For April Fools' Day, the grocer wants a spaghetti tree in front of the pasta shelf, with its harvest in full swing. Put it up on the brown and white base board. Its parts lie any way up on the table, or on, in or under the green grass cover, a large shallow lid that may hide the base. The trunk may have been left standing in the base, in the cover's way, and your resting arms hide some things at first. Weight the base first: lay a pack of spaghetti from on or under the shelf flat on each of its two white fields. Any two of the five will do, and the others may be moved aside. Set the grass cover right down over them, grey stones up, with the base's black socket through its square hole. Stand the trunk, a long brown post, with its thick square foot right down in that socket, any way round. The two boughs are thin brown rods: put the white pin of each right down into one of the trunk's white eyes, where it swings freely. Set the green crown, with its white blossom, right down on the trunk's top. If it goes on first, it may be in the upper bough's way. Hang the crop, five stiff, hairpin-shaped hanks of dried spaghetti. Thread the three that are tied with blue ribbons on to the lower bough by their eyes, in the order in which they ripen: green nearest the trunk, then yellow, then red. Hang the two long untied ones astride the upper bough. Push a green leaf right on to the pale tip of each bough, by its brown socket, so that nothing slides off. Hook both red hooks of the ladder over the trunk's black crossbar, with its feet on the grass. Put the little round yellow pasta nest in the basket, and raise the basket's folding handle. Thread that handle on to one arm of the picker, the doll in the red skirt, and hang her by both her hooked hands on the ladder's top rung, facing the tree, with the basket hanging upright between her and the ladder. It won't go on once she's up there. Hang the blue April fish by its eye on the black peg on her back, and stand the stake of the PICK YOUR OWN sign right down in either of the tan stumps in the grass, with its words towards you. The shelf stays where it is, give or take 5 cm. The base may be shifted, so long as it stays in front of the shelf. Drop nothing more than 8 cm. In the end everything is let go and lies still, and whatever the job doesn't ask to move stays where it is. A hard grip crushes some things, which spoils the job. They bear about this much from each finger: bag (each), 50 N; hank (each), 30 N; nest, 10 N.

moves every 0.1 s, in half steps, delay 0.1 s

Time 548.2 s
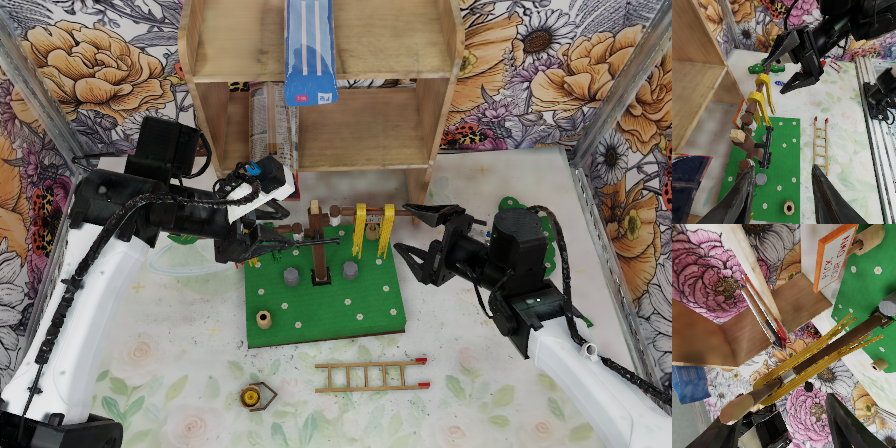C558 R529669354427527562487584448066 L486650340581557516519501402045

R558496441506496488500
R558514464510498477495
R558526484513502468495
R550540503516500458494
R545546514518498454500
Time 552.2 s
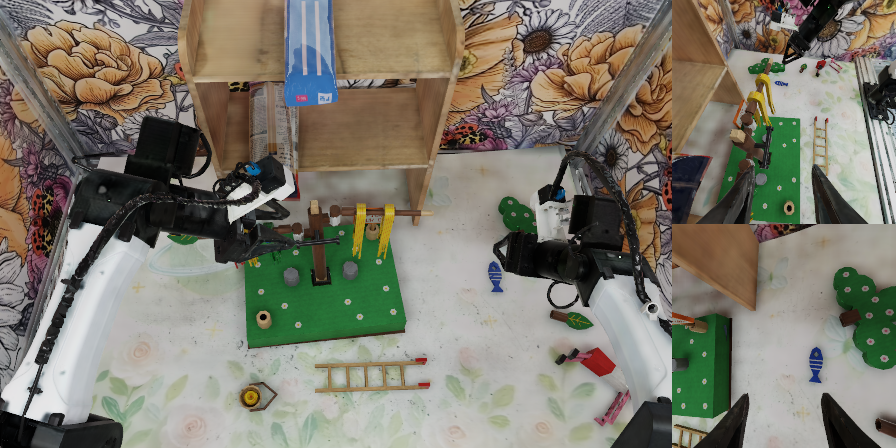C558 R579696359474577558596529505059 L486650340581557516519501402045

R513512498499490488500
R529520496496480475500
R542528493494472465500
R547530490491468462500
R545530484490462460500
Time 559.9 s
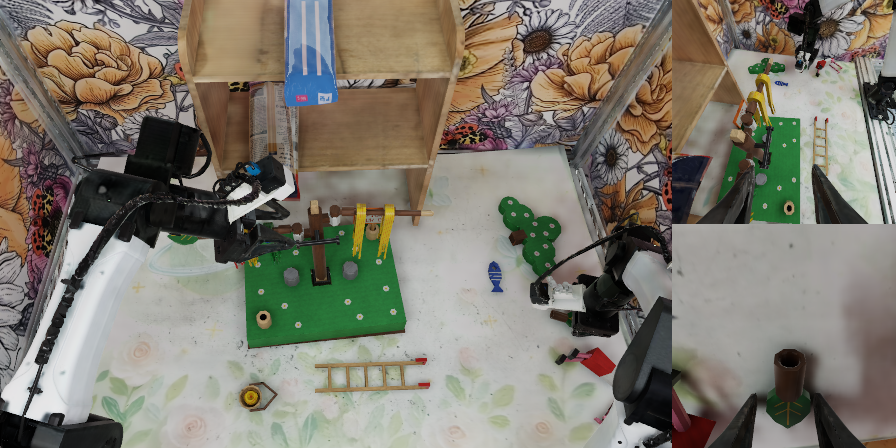C558 R618733339499600500523500597045 L486650340581557516519501402045

R500498503501500502494
R498498501500500500494
hold
hold
hold
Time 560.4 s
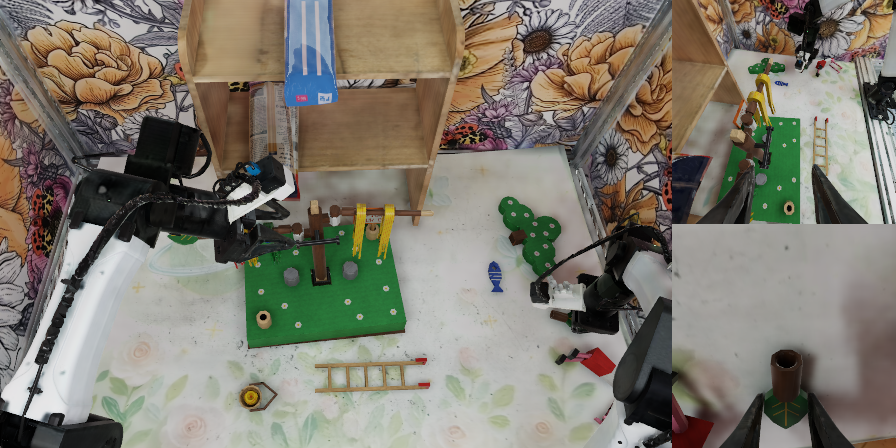C558 R618733339498600501523499597036 L486650340581557516519501402045

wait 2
R500498500500500500495
R500498500500500500495
R502498499500500500494
R500498500500500500494
R500498500500500500495
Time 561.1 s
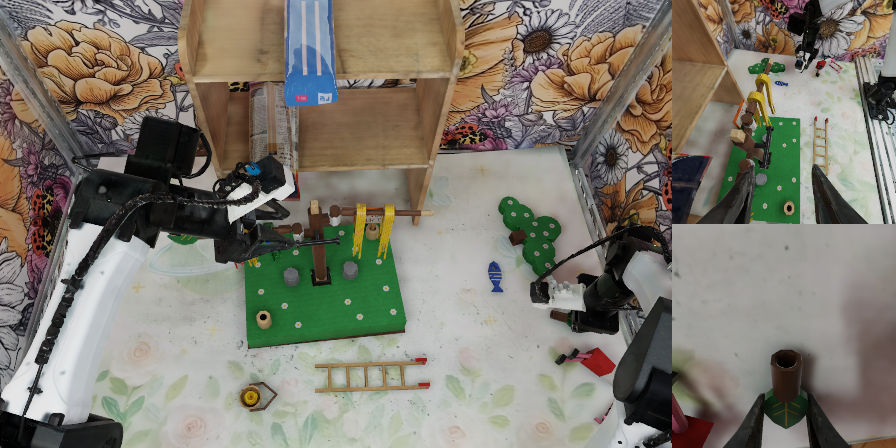C558 R618733339498600501523499597033 L486650340581557516519501402045

R500498500500500500507
hold
hold
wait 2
R494476492497502502500
R488454484494504505500
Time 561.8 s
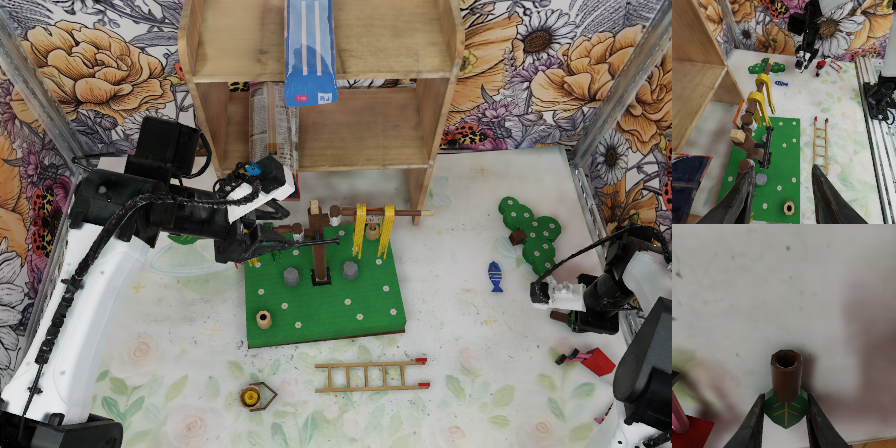C558 R618733339498600500523500597033 L486650340581557516519501402045

R487428510508506501500
R490410537525506496500
R469396548538504491500
R443392550547500490500
R424396545550498487500
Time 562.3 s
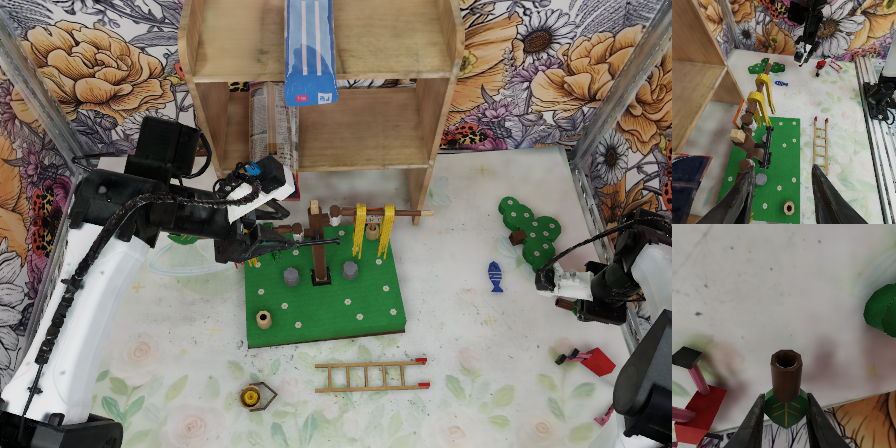C558 R616720342500600508525492596033 L486650340581557516519501402045

R419404538552500486500
R423410540553502488500
R428408547556502485500
R431404552559502486500
R432400553561504484500
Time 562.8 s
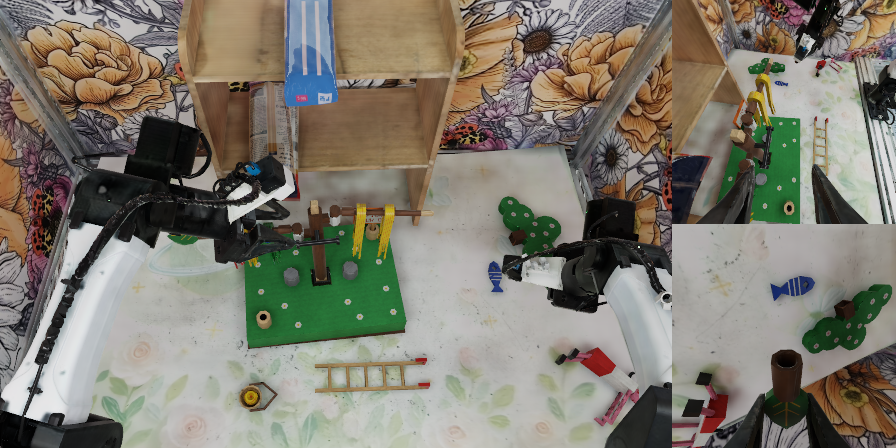C558 R597702347505593536518464591033 L486650340581557516519501402045

R432396556564504485500
R432392556565504486500
R431390554565504486500
R431386554566504488500
R431386552566504491500
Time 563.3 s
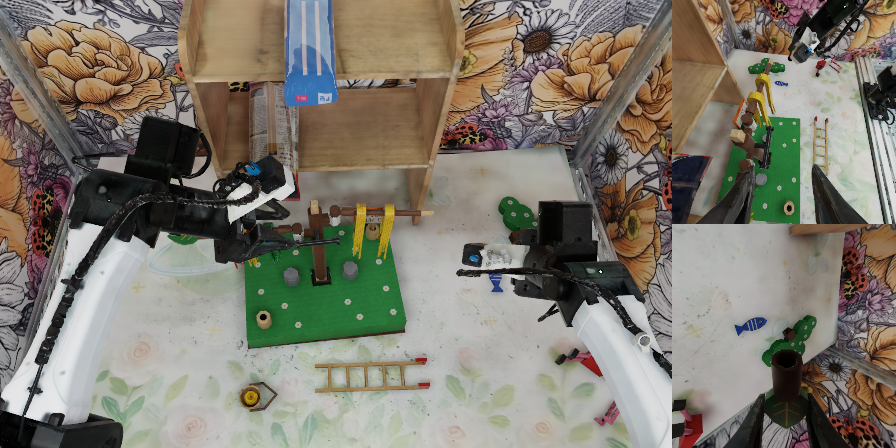C558 R579687353508578562509437577033 L486650340581557516519501402045

R433388548564504492500
R443400540556506495500
R454412532550508497500
R475426526543510500500
R480438520534512502500
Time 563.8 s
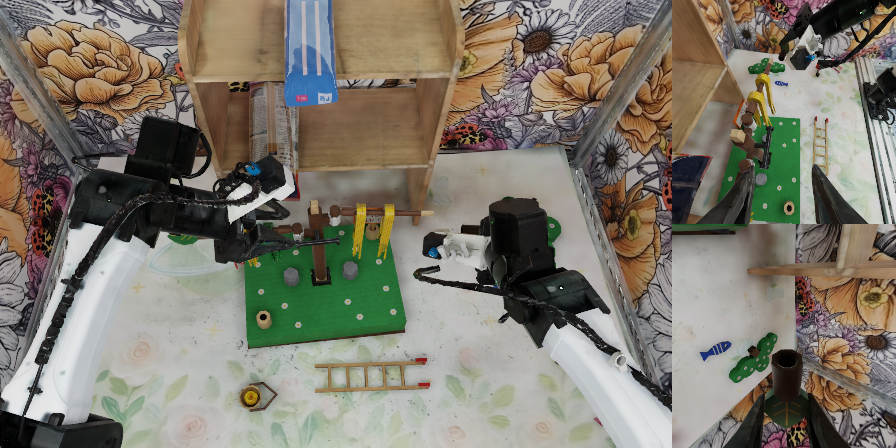C558 R564675357509562578501421562033 L486650340581557516519501402045

R482448516530514503500
R478452514526512505500
R479454516525510506500
R484454519523508508500
R486456521522506506500
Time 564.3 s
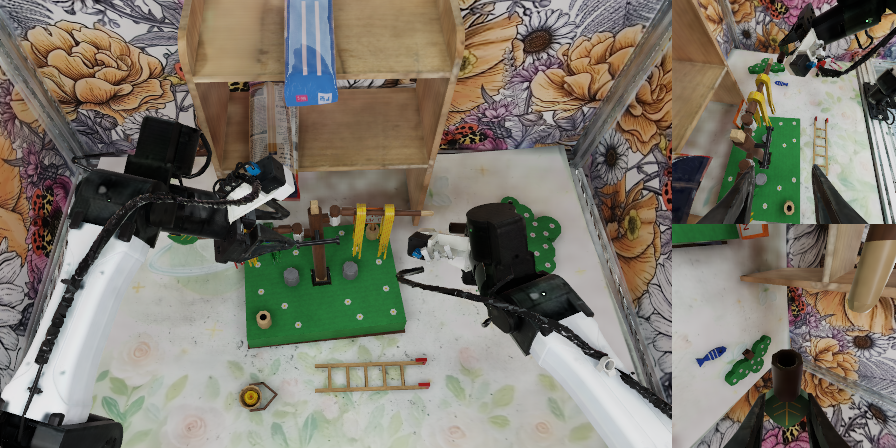C558 R559673357511558581501419558033 L486650340581557516519501402045

R482456523522504506500
R481456524522504506500
R482456523522504506500
R488454524523506508500
R492454523522506509500
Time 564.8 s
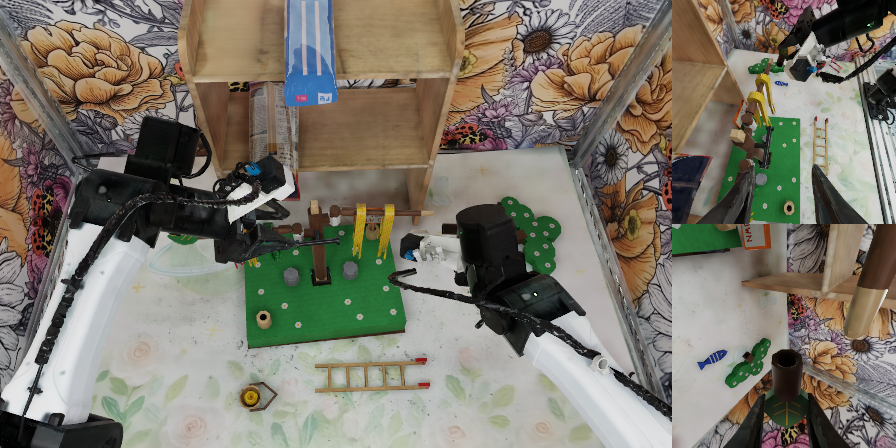C558 R556673356510558581499419558033 L486650340581557516519501402045

R495454524522506509500
R496454525522506509500
R497456522520506507500
R497456522520506507500
R497460522520506507500
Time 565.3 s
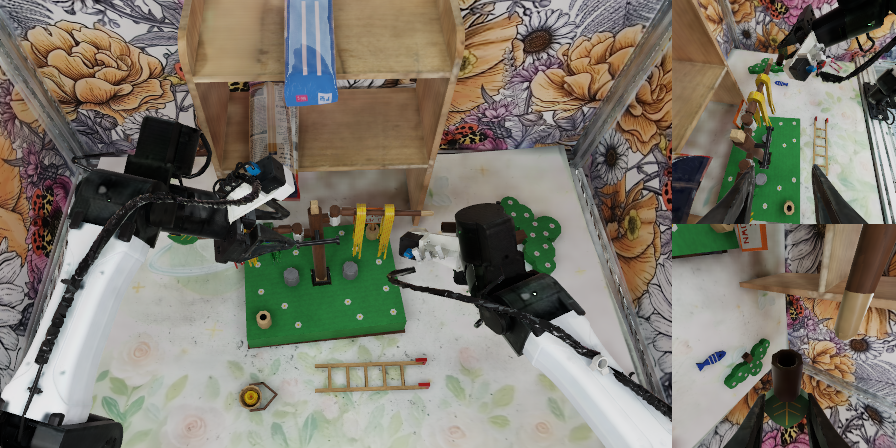C558 R556672357511556582500418557033 L486650340581557516519501402045

R496468518518504507500
R495478514512502503500
R496486508507500502500
R498494504
hold
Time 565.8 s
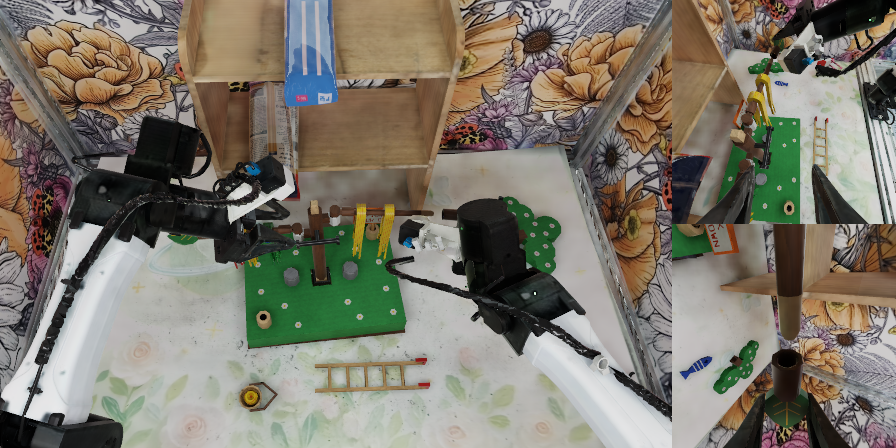C558 R556668359511550586504413550033 L486650340581557516519501402045

hold
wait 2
R496500498
R492500499500498500500
R488498497
R485498496500496500500
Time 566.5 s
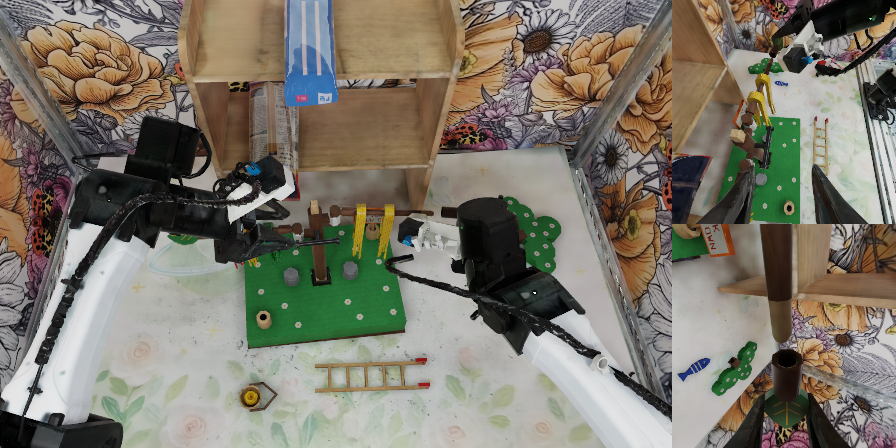C558 R555667360510549586504413549033 L486650340581557516519501402045

R485498496
R488498497500496500500
R493498498
R496500498
hold
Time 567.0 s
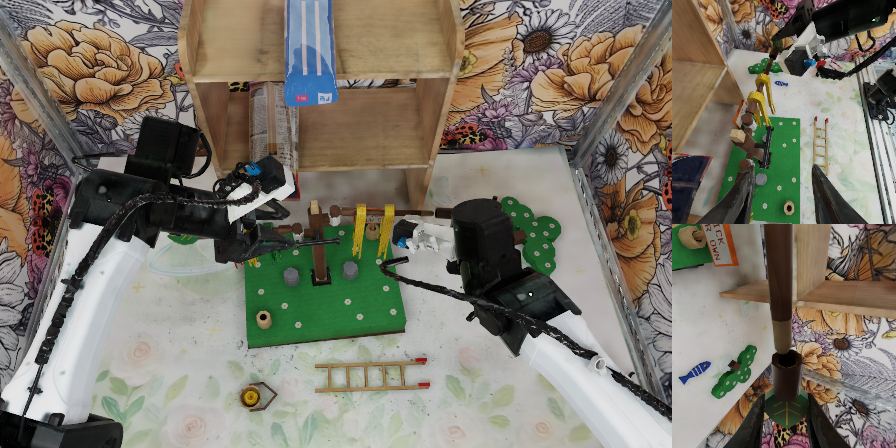C558 R553667359509549587503413549033 L486650340581557516519501402045

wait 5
R494500499
R493500500
R492500499
R493502500499498498500
R490504500
R488504501
R487504500498496501500
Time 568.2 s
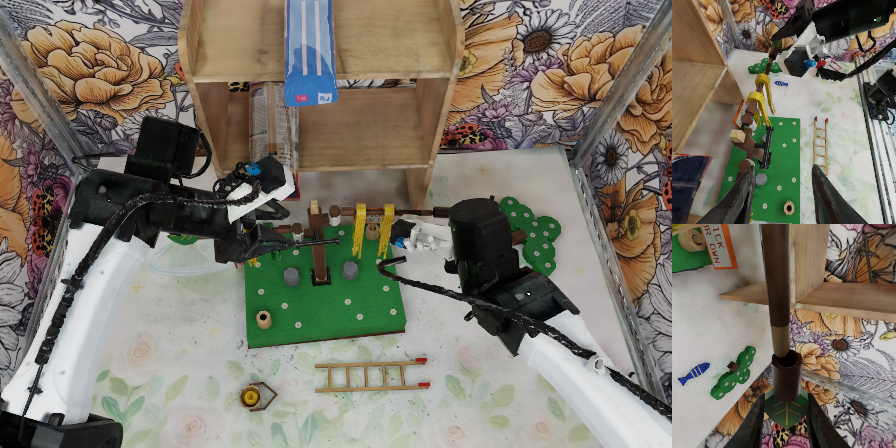C558 R552666360509549587502413549033 L486650340581557516519501402045

R483504498498494501500
R482504499498492501500
R479504498498492501500
R480504500498494501500
R480504500498494501500
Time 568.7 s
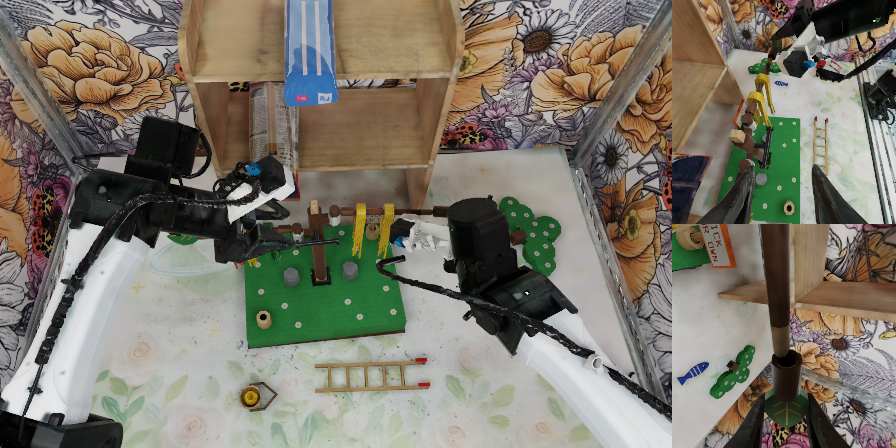C558 R552666360510548587502413548033 L486650340581557516519501402045

R480504500498492501500
R480504497497492502500
R480504497497492502500
R480504497497492502500
R482506496497492502500
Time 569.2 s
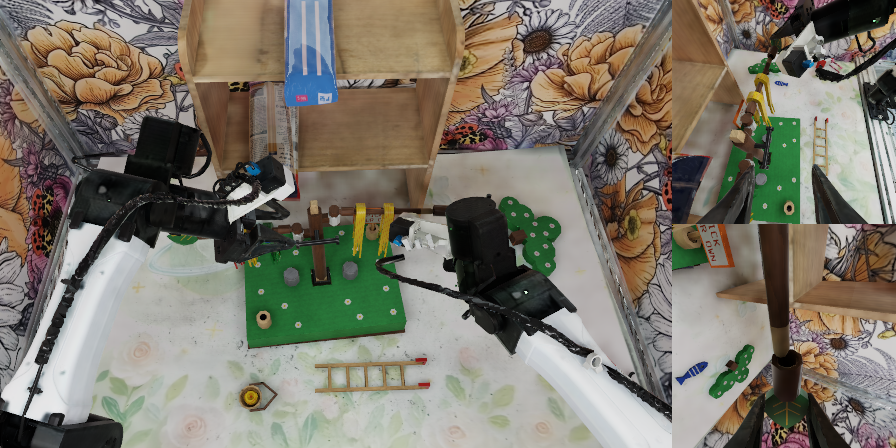C558 R552665360510548587502412548033 L486650340581557516519501402045

R483508498497492502500
R483508498497492502500
R483508498497492502500
R483508498497492502500
R484506499498494501500
R484504499500494503500
R486506498500494503500
R486506498498494501500
R486506498500494503500
R487504500500494503500
R487506500498494501500
R487506500498494501500
R487506500500494503500
R487506500500494503500
R487506500498494501500
R487506500498494501500
R494506499
R500508500498498501500
R500508500
R506508498
R510510497497500502500
R510510497
R510510497
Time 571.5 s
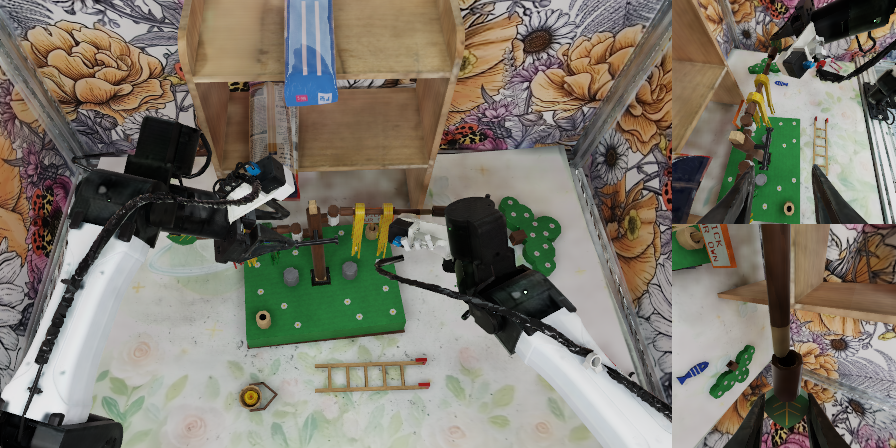C558 R551666360510549587502413549033 L486650340581557516519501402045

R510510497
R510508497
R510508497
R509506496
R516500498500506497500
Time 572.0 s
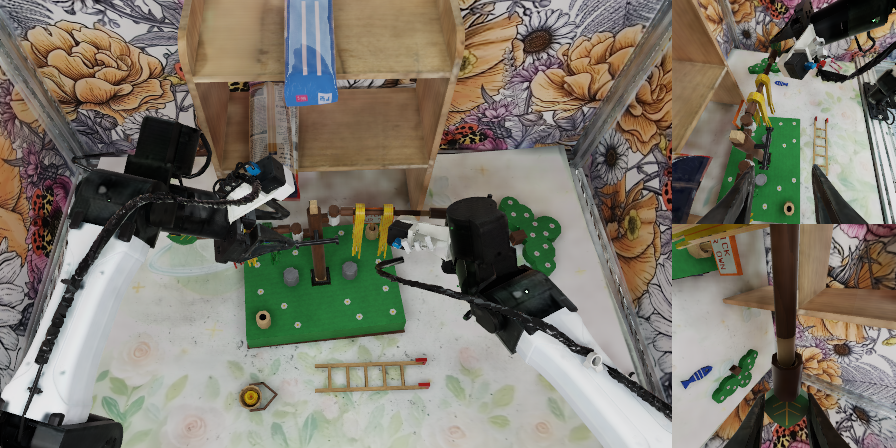C558 R549667359503551586502414551033 L486650340581557516519501402045

R537492502505516494500
R541494502504518492500
R536494501504516492500
R531492502504514492500
R528492501502514493500
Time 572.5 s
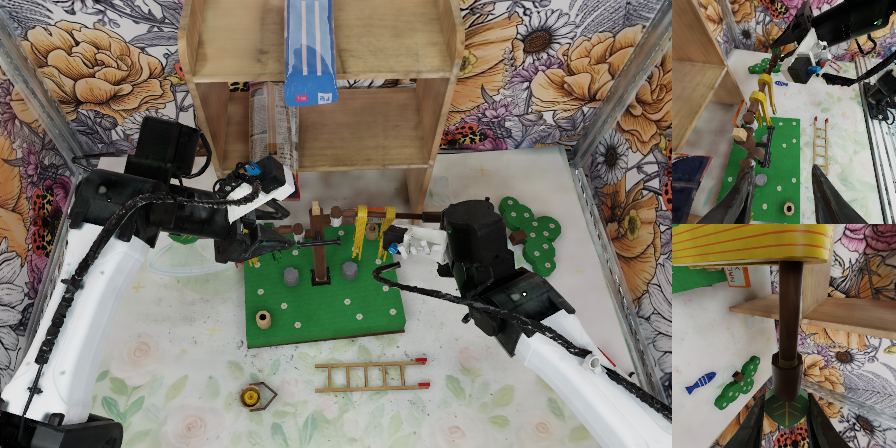C558 R548668359502551586502414551033 L486650340581557516519501402045

R524492502504512495500
R517492500502508496500
R510492500
R504494499
R500494500
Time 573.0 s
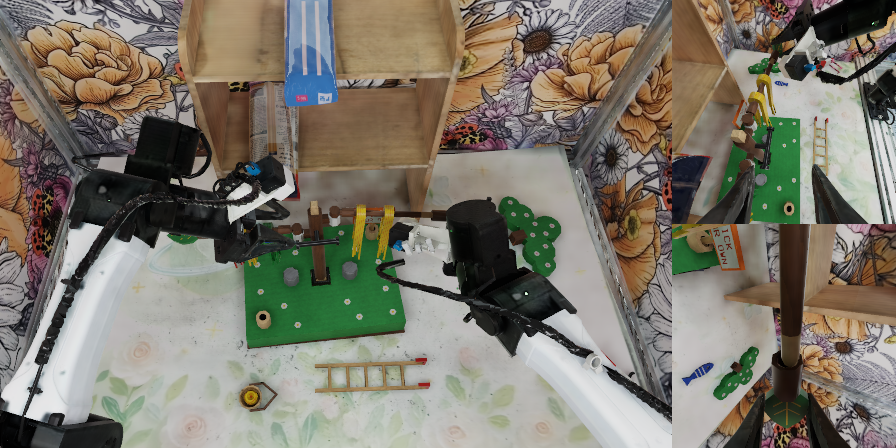C558 R552668359508550586502414550033 L486650340581557516519501402045

R498494501
R497494502
R497494502
R496494501
R496494501
R497494502
R497494502
R496494501
R496498501
hold
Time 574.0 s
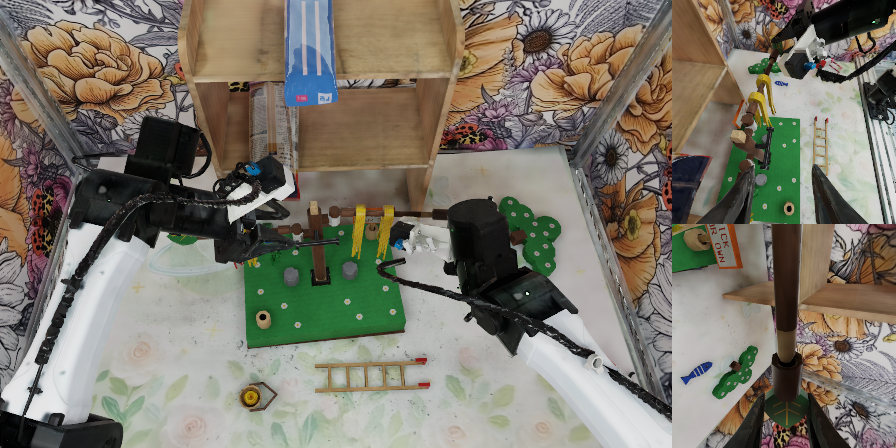C558 R552667359508550586502413550033 L486650340581557516519501402045

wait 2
R494500499
R490502500501496502500
R490500500
R490500500
R490500500
R488500501
R488500501
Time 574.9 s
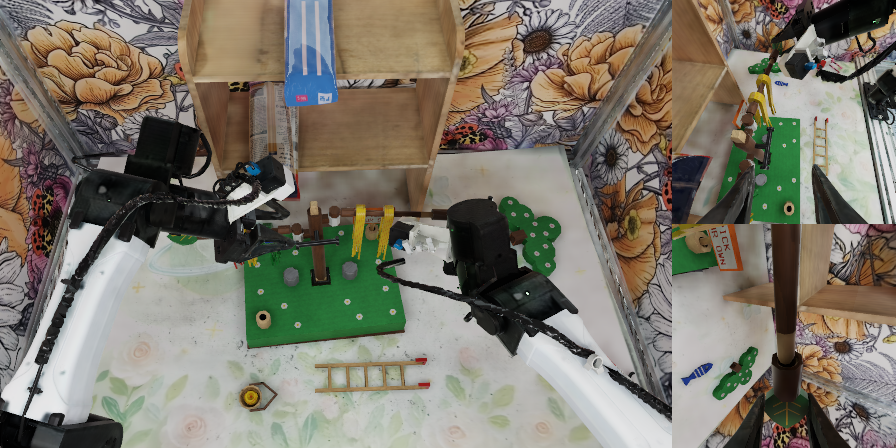C558 R551667359507550586502413550033 L486650340581557516519501402045

R488500501500498500500
R491500502
R492500503
R492502503
R494504502
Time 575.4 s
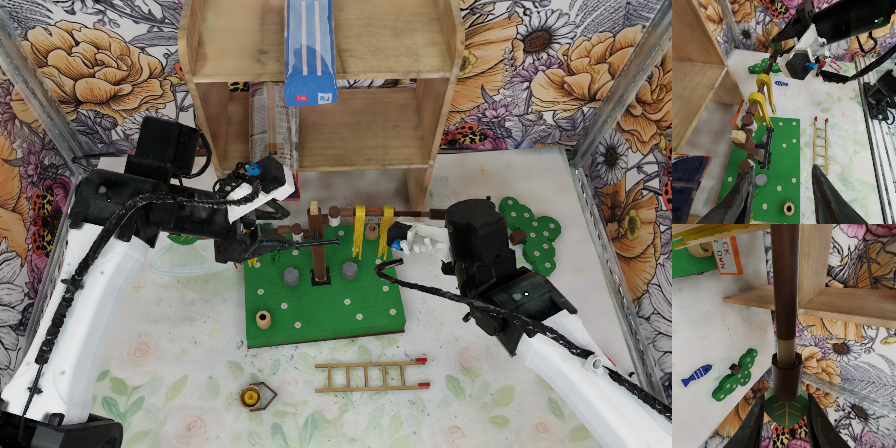C558 R550666359507550587502413550033 L486650340581557516519501402045

R494506502
R497506502
R498506501
R500506503
R500504503
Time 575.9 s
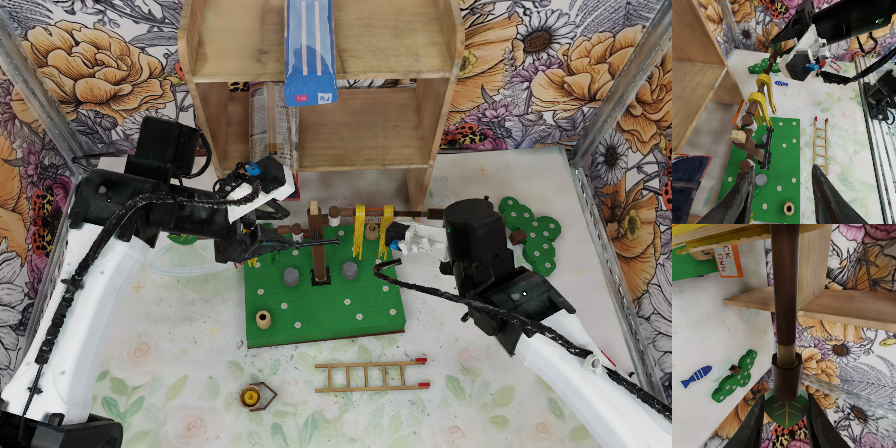C558 R549666359506550587501413550033 L486650340581557516519501402045

R501502502
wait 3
R500500497502504499500
R501502494500508497500
R496500495500510497500
R493500498500510497500
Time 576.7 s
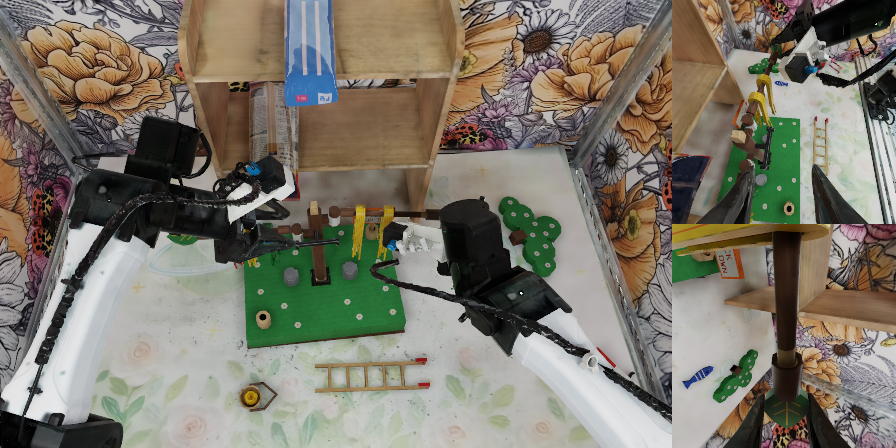C558 R549667359507550586502413550033 L486650340581557516519501402045

R492498499502506496500
R492498499
R490498500
R490498503502500499500
R491500502
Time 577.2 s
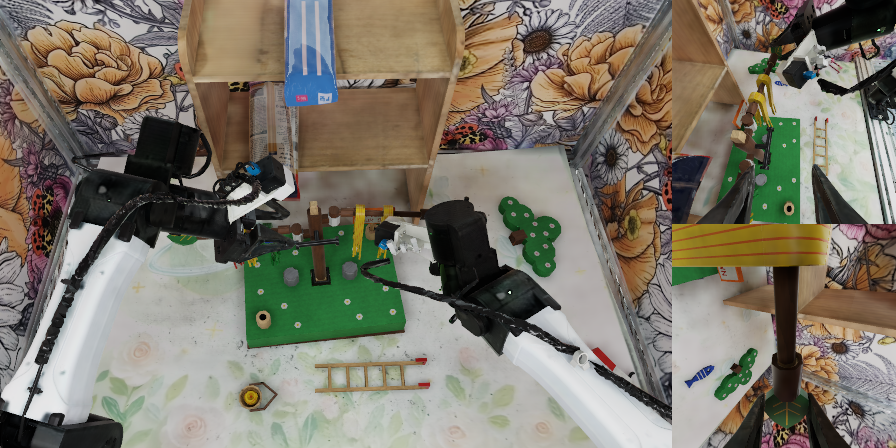C558 R547666359510549587502413549033 L486650340581557516519501402045

R490502500
R490502500
R490502500
R490502500
R490502500
R490502500
R490502500
R493502500
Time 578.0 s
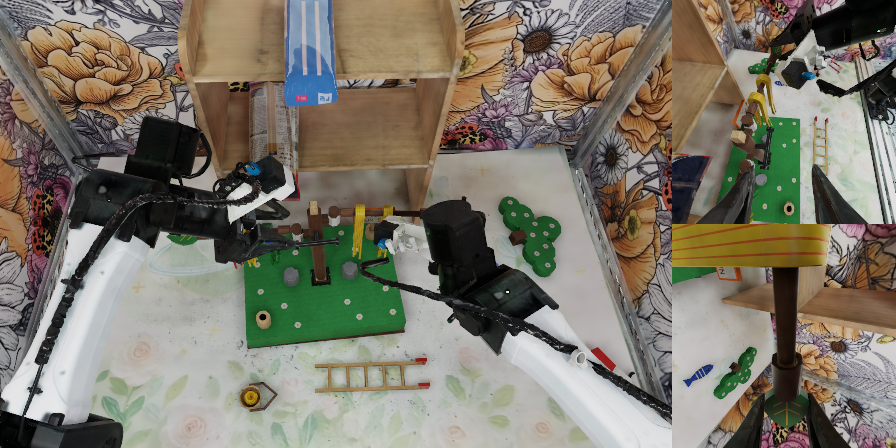C558 R547666359511549587501413549033 L486650340581557516519501402045

R493502500
R493502500
R493502500
R493502500
R493502500
R494502499
R494502499
R496502501
R496502501
R496502501
R496502501500498500530
R496504501498498501530
R507502500499502498517
R531502502498510494500
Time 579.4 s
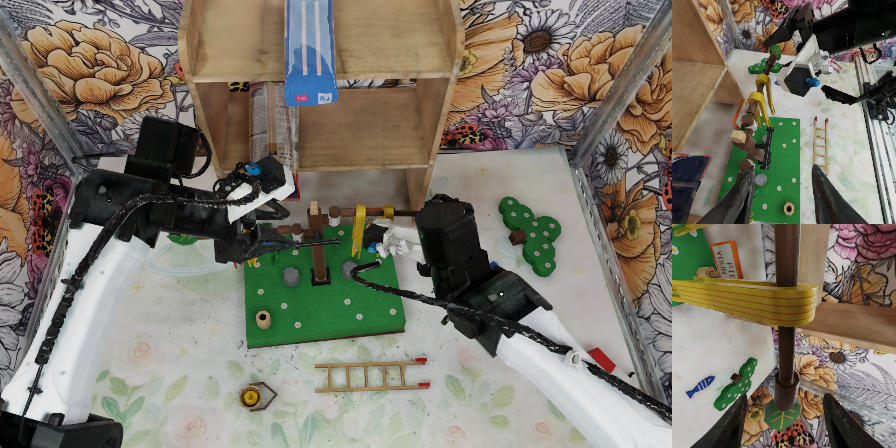C558 R541666359504549587501413549062 L486650340581557516519501402045

R534500502500512493500
R530500500500512493500
R523500498500510493500
R518500497499506496500
R512500496
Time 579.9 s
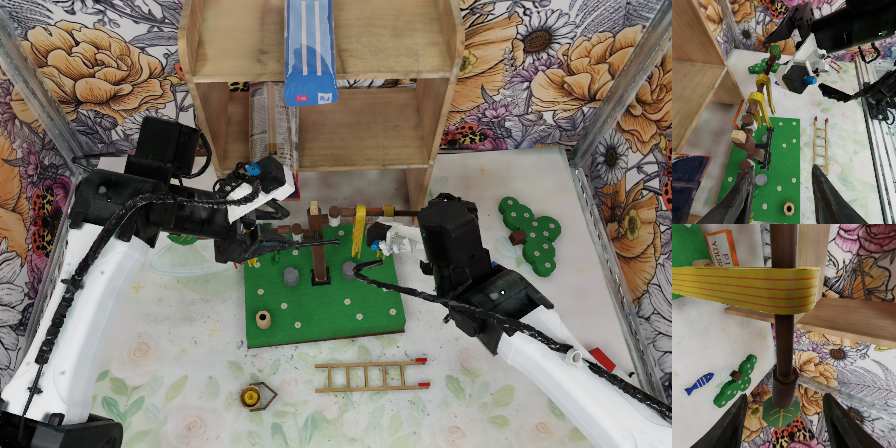C558 R543666359507548587501413549062 L486650340581557516519501402045

R508500497
R502500496
hold
hold
hold
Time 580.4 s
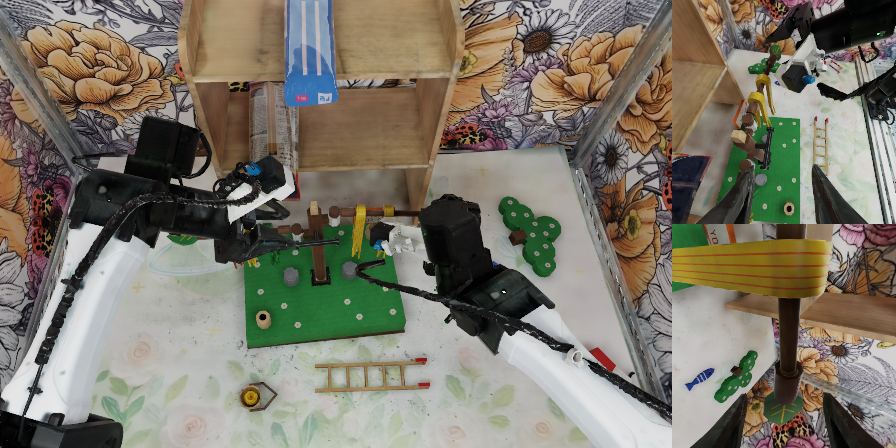C558 R545667359509549587501413549062 L486650340581557516519501402045

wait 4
R505494474497504500500
R510492450493508498500
R494478439495502506500
R474468439499494518500
R484476465502494533525
R500490487502498543525
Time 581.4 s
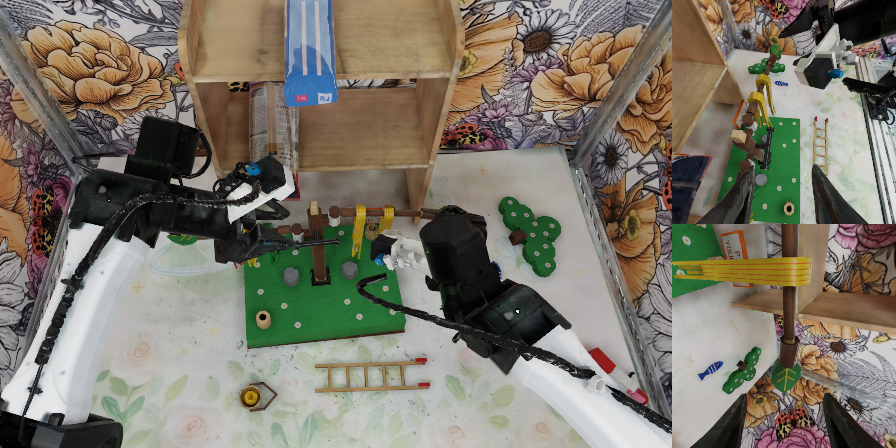C558 R544662350506549587504413549068 L486650340581557516519501402045

R525520506497502550513
R544536522495506554500
R527528522498502544500
R524524525501500544500
R528520527503500550500
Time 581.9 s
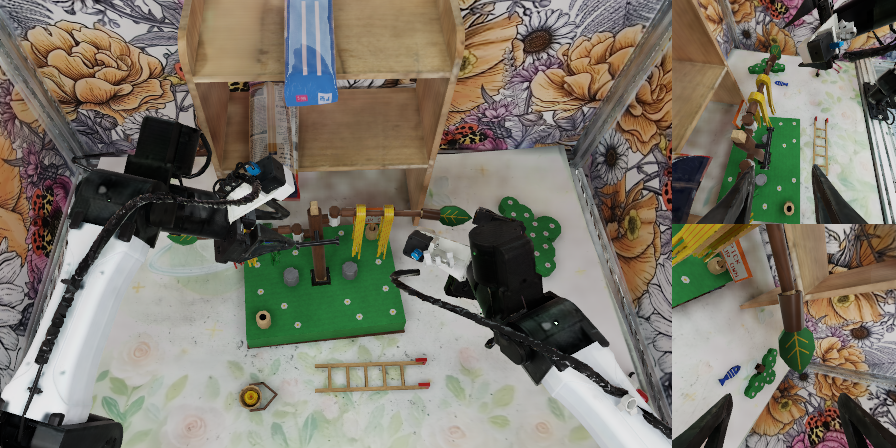C558 R554667350501553585526418551087 L486650340581557516519501402045

R520514523504500542500
R530512527504502545500
R528510531506502548500
R519508526507500542500
R530512527507502542500
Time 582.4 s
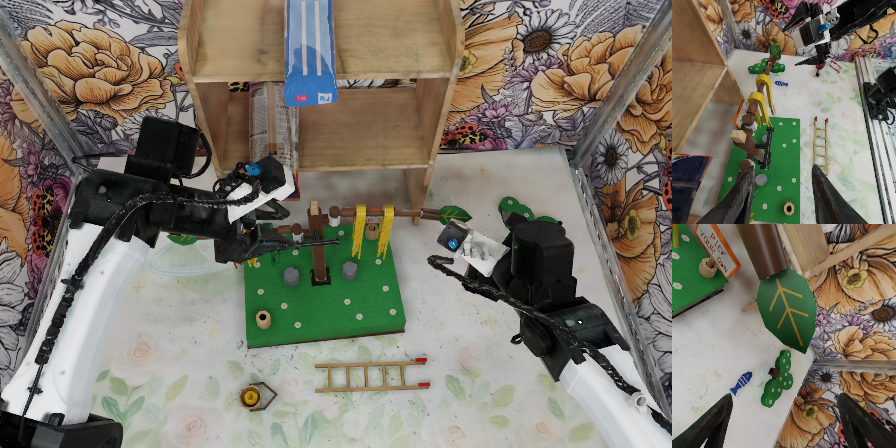C558 R565674353495554584547427550087 L486650340581557516519501402045

R528514531508500544500
R524510529508498541500
R532518533508500541500
R529528536507498542500
R524532535506498538500
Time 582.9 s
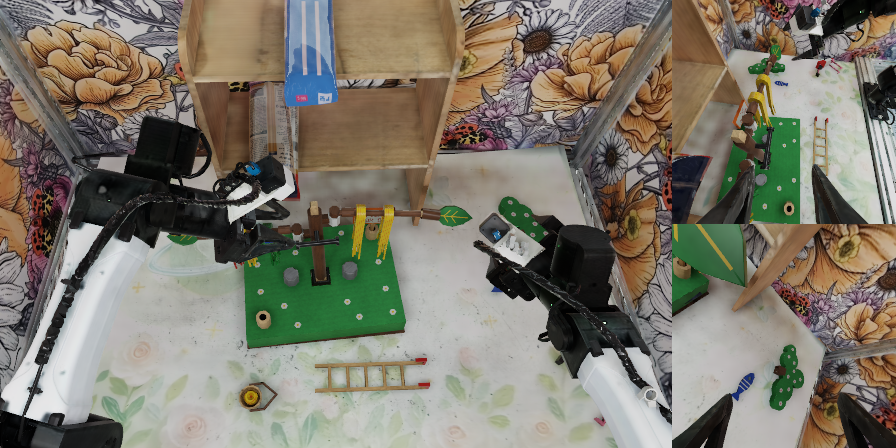C558 R575679356490551585565438545087 L486650340581557516519501402045

R530538533504500539500
R528540531506498538500
R531542532504498539500
R540552530504500539500
R534552529504500539500
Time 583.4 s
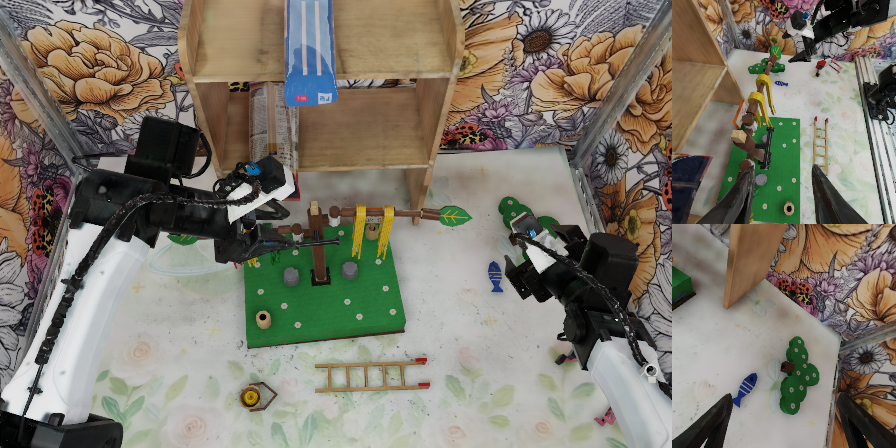C558 R586690360485551585578454541087 L486650340581557516519501402045

R536554528504500539500
R536554528502500539500
R536556525502500539500
R537558522500500537500
R522542516503498530500
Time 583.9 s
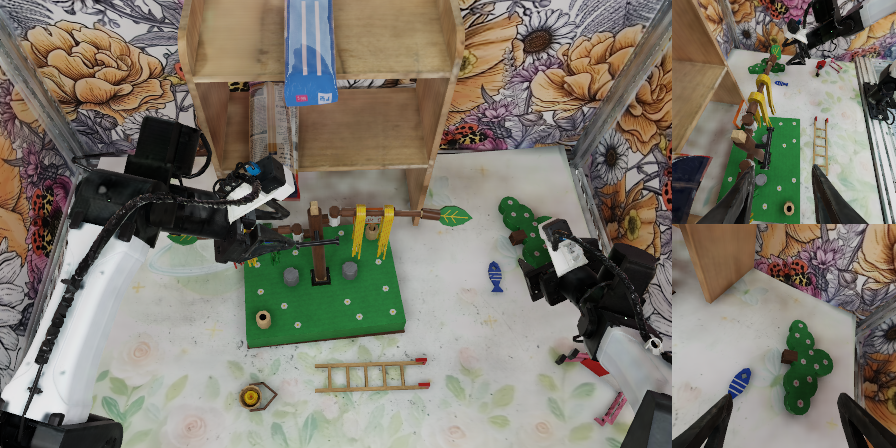C558 R597703363481550584589472536087 L486650340581557516519501402045

R524544515502498529500
R524544515500498527500
R528552514499500528500
R518538514500498523500
R513520518504498519500
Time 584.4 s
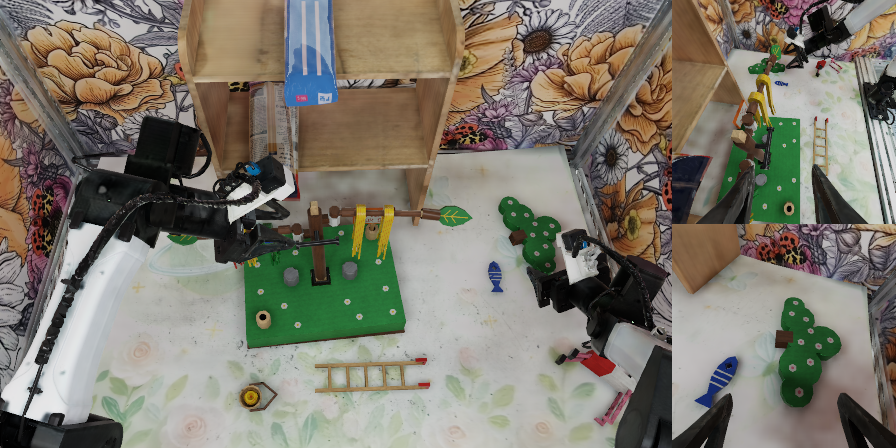C558 R605715363478552583594488532087 L486650340581557516519501402045

R511510522508496517500
R516512521506498515500
R513514518504498515500
R509512516502496513500
R506508515504496512500
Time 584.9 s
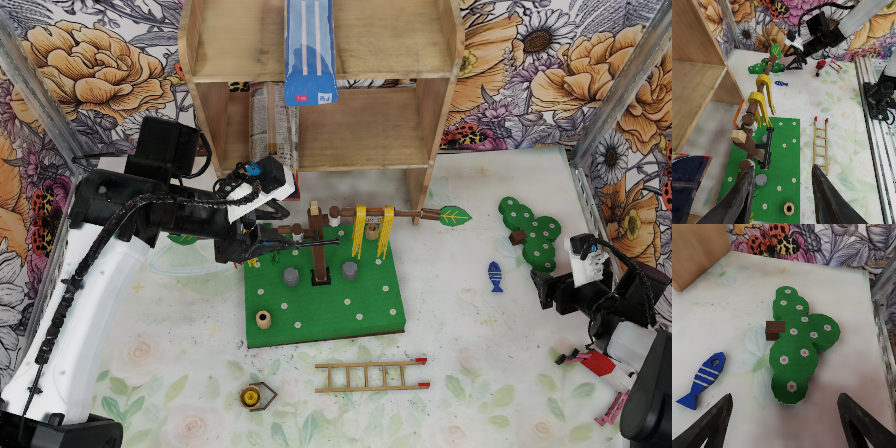C558 R609720364477551583595494529087 L486650340581557516519501402045

R507510512504496509500
R506514511502496509500
R506514511502496509500
R503512510502496509500
R500508510503494508500
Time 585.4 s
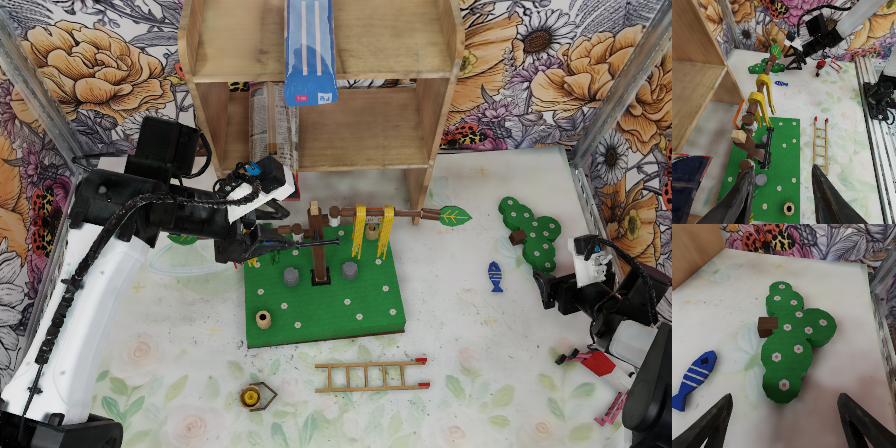C558 R611722365478551583596497528087 L486650340581557516519501402045

R497504510503494508500
R497500510505494506500
R498500511505494506500
R498500511505494506500
R497500510505494506500
R496500508504494505500
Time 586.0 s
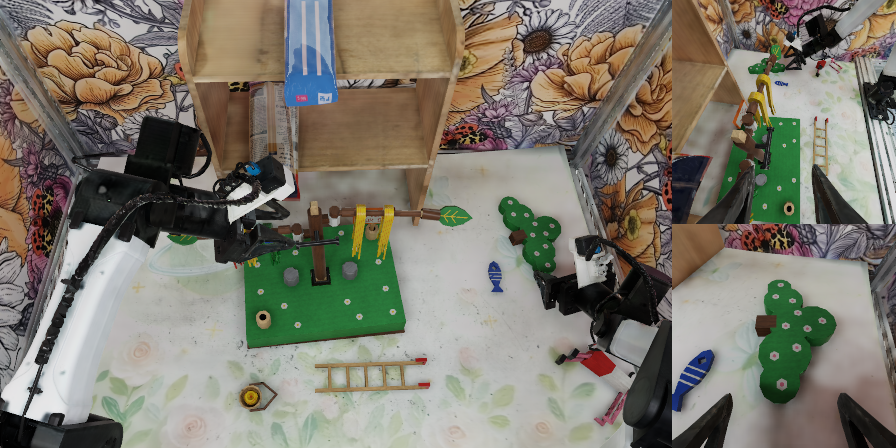C558 R611723365477551583596498529087 L486650340581557516519501402045

R495498504504496505500
R498498504
hold
hold
hold
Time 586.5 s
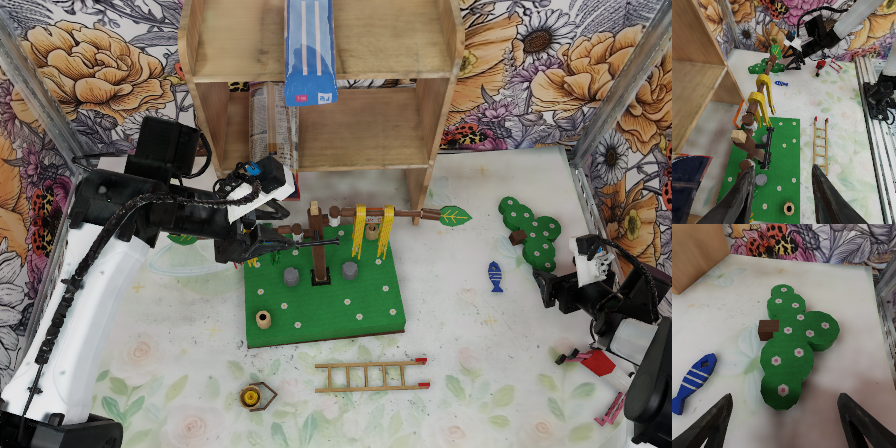C558 R611723366473548583595499531087 L486650340581557516519501402045

hold
R500508520499504498500
R500514540500508497500
R500514540500508497500
R493520538500506497500
R492518533
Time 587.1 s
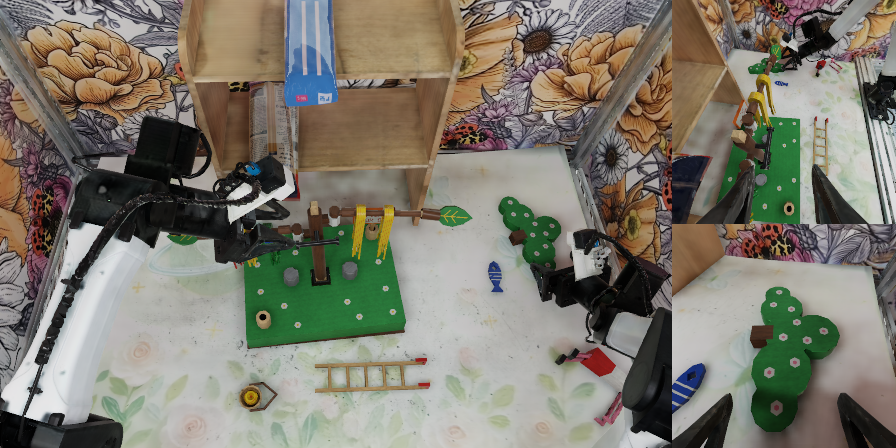C558 R610724370474548584596500530087 L486650340581557516519501402045

R497518532499504496500
R496518528499504496500
R496514525499504496500
R496512521499504496500
R498510517499504496500
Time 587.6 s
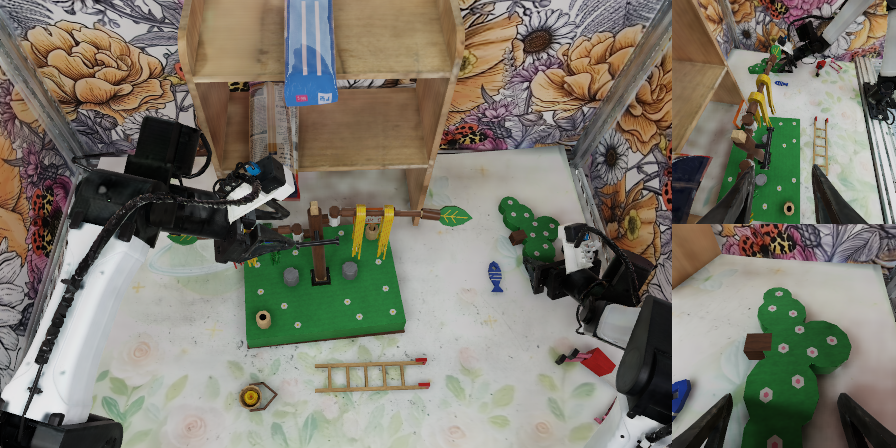C558 R609728375474548584595501530087 L486650340581557516519501402045

R496510515
R495512514499502496500
R492514513498500497500
R494512512
R496508508
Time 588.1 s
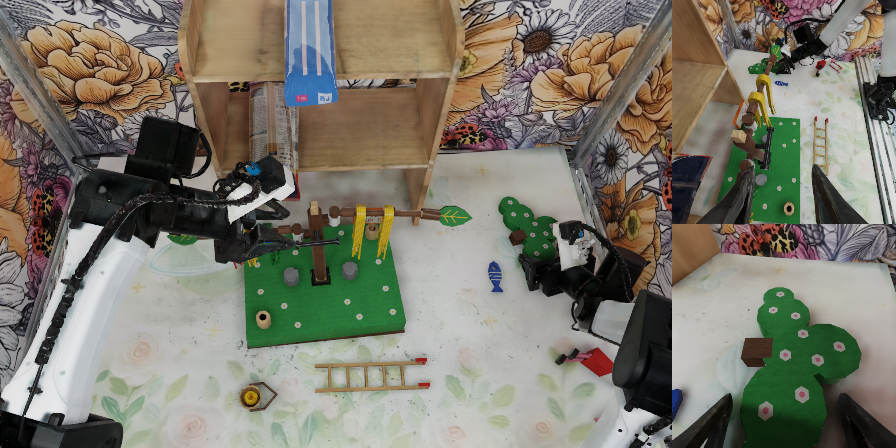C558 R608729378473548584595501530087 L486650340581557516519501402045

R496506505
R497506502498502497491
R497506502498502497491
R497506502498502497482
R497506502498502497482
